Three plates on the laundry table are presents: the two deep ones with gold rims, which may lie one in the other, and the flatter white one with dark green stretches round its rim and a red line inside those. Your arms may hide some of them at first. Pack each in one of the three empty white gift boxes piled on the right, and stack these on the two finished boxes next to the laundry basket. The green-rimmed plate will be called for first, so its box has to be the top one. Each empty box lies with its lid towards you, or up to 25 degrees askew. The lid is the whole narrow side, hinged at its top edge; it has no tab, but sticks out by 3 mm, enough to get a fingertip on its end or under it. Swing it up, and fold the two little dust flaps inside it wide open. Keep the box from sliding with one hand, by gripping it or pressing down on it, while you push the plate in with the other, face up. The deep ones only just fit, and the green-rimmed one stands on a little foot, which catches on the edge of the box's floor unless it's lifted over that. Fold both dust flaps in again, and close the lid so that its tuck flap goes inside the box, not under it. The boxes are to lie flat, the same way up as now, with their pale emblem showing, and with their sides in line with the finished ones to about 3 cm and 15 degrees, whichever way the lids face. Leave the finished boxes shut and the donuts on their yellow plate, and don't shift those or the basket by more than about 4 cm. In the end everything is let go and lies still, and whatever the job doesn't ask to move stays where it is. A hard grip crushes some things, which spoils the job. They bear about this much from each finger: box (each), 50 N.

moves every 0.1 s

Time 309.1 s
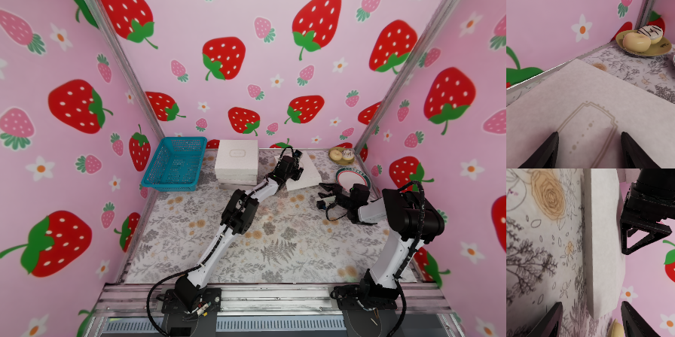C550 R585696377444535575491407537057 L561690412558540571577500437061

R487508514499497499500 L498509498
R485508516498498500500 L499509498
R484508517497498500500 L499509498
R485510516495499501500 L499509498
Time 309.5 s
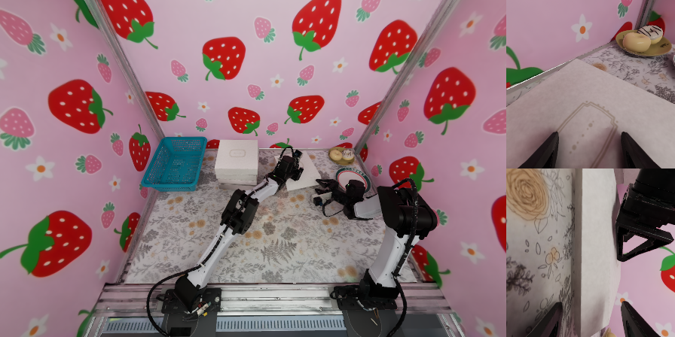C550 R582695383442533575489406533057 L561690412558540571577500437061

R487508516494500501500 L499509498
R487507515494500502500 L499509498
R489508510494500502500 L499509498
R492507505495500502500 L499509498
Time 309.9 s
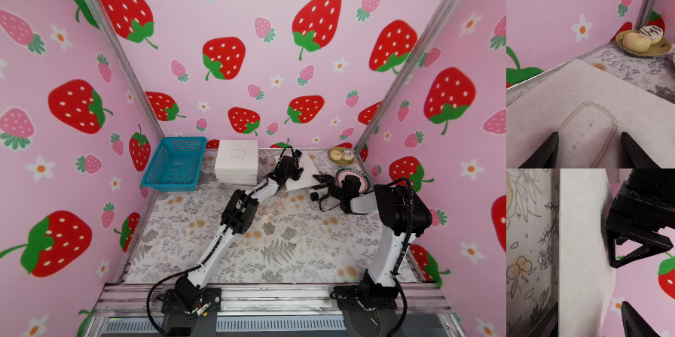C550 R579693388442532575489406532057 L561690412558540571577500437061

R494505501496500502500 L499509498
R494502501497500502500 L499509498
R494499501497500503500 L499509498
R494496502498499503500 L499509498
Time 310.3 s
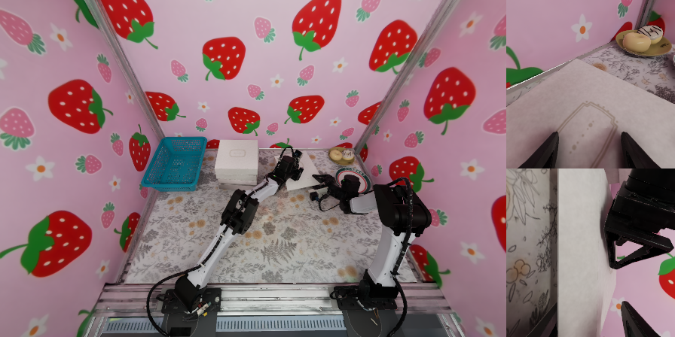C550 R579693388442532575489406532057 L561690412558540571577500437061

R494493502499499503500 L499509498
R494491503500499502500 L499509498
R494488503501499502500 L499509498
R494488503 L499509498
R494489503 L499509498
R495489503 L499509498
R495489503 L499509498
R495488503 L498509498
R495489503 L499509498
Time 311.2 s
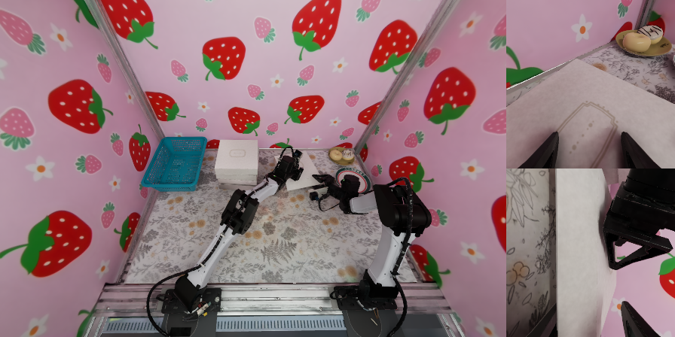C550 R578693388442532575490406533057 L561690412558540571577500437061

R495489503 L499509498
R495490503 L499509498
R495490503 L499509498
R495490503503499501500 L499508498
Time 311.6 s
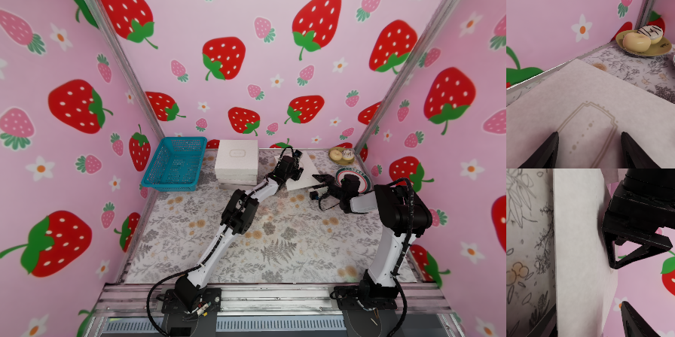C550 R578693388442534574491407535057 L561690412558540571577500437061

R495490503504499501500 L499509498
R495490503504498501500 L499509498
R496491502504498500500 L499509498
R497491502504498500500 L499509498
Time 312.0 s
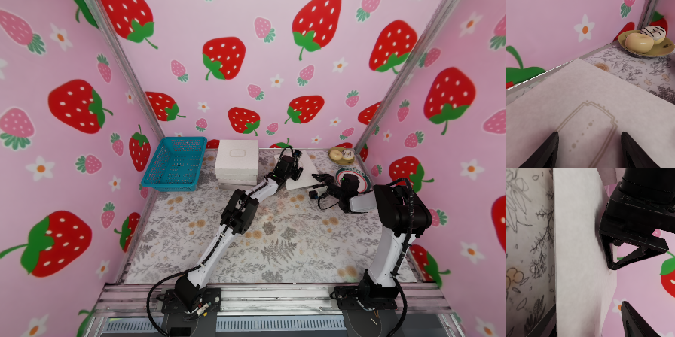C550 R577692388442533574492407535057 L561690412557540572578500438061

R499493501503499500500 L500509497
R500495501 L501509496
R500495501 L501509496
R501497501 L502509496
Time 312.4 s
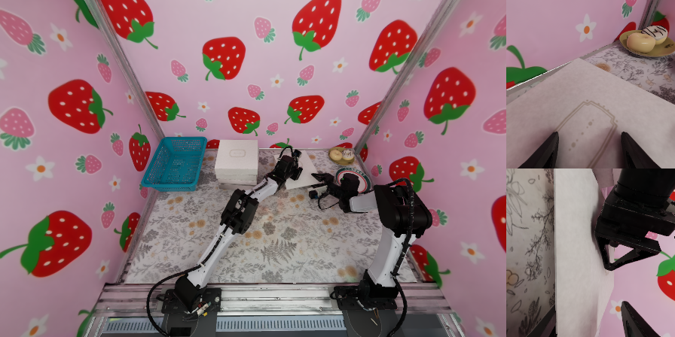C550 R577691388441532574492406533057 L560690413557540572579500438061

R501498501 L502509495
R502499501 L502509495
R502501501 L503509495498502501500
R505509499497502500500 L503509495498502501500
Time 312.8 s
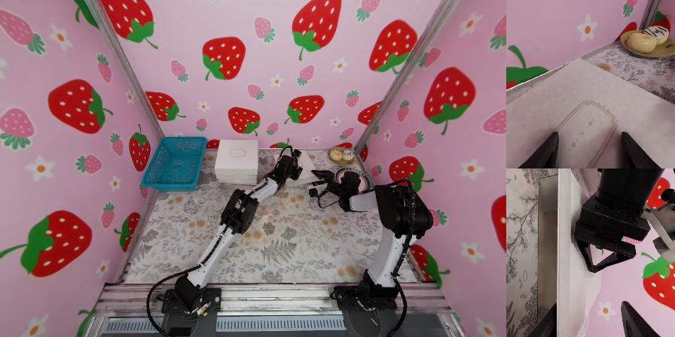C550 R576686390440526575491404526057 L560690413556540572579500438061

R506518496493502500500 L503508495498502501500
R505518496493502500500 L503509495498502501500
R504518495494502500500 L503508495498502501500
R500517499498503500495 L503508495498502501500
R498516502501504501495 L503508495498502501500
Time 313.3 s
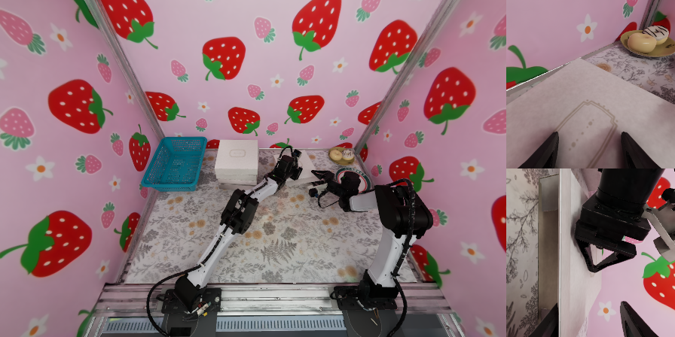C550 R576686390440526576492404526054 L560690413556540572579500438061

R497514505504505501500 L503508495498502501500
R497512504504504501500 L503508495498502501500
R497513502501503501495 L503508495498502501500
R498516501498502501495 L503508495498502501500
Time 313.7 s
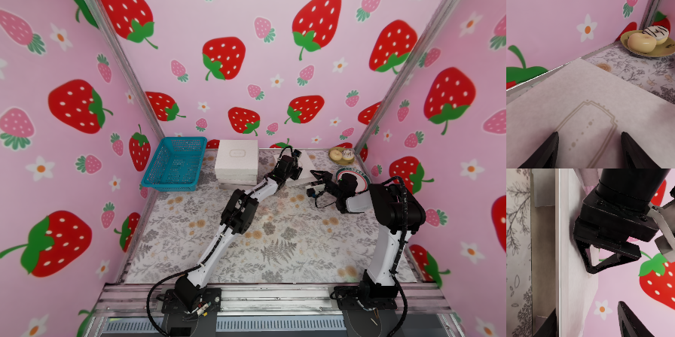C550 R575687392442521578493403521049 L560690413556540572579500438061

R498518500496501501500 L503509495498502501500
R497518500496501501500 L503508495498502501500
R498516500496501500500 L503508495498502501500
R499514500497501500500 L503508495498502501500
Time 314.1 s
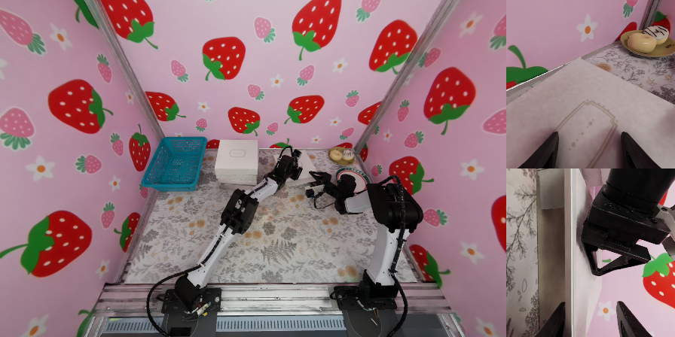C550 R574689392441522578493403522048 L560690413556540572579500438061

R500512501 L503509495498502501500
R500512501 L503508495498502501500
R500512501 L503508495498502501500
R500512501 L503508495498502501500
R500509501 L503508495498502501500
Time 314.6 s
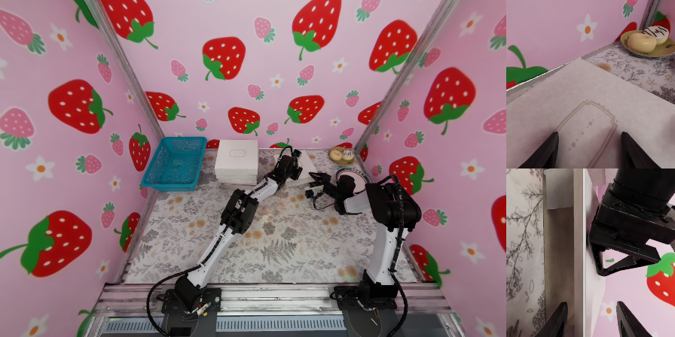C550 R574691392442523578493403524048 L560690413556540572579500438061

R500504501 L503508495498502501500
L503508495498502501500
L503508495498502501500
L503508495498502501500
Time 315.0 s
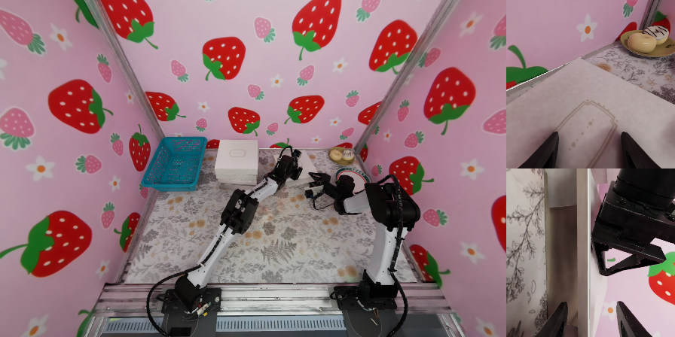C550 R574691392442524578494403524048 L560690413556540572579500438061

L503508495498502501500
L503508495498502501500
R497500505502500500494 L503508495498502501500
R494499511504501501494 L503508495498502501500
R491500515505500501489 L502510494498502502500
R491501515505500501491 L502512494497502502500
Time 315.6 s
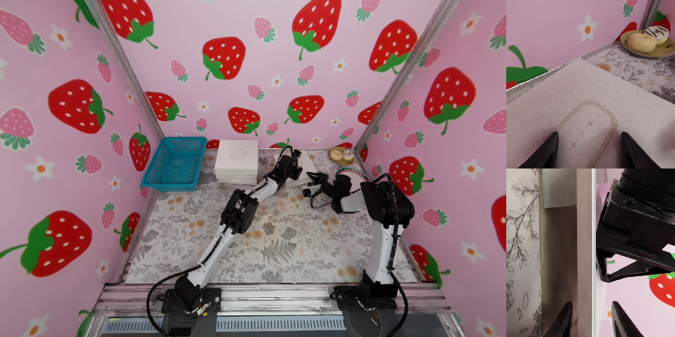C550 R572693395442521579494403522037 L560690413556540572579500439061

R494499511505500501487 L501503494496502503500
R494498508504500501491 L500493493495503504500
R494497504503500501483 L501480495496503503500
R495496502502499501487 L501468496498503502500
